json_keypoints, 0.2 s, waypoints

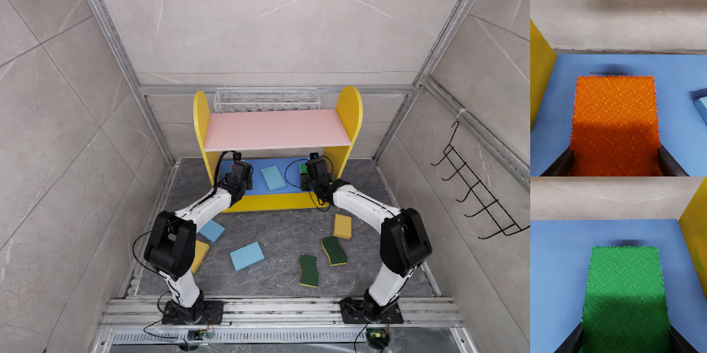R 469 -135 174, 77 1 -63, 3 -100 3, 56. L 472 165 177, 79 6 -61, 7 -100 -1, 57. Camera -120 61 888, 64 0 -77, 0 -100 0
{"right": {"points": [376.5, -135.6, 249.6, 468.2, -96.4, 172.8, 470.7, -172.7, 174.7]}, "left": {"points": [376.6, 158.4, 249.5, 474.5, 127.0, 176.5, 469.1, 204.0, 177.0]}}

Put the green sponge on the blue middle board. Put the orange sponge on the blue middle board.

{"right": {"points": [389.5, -135.6, 239.8, 482.7, -93.5, 166.6, 486.9, -168.8, 167.4]}, "left": {"points": [376.5, 159.2, 248.5, 474.6, 126.8, 176.3, 469.6, 203.9, 176.3]}}
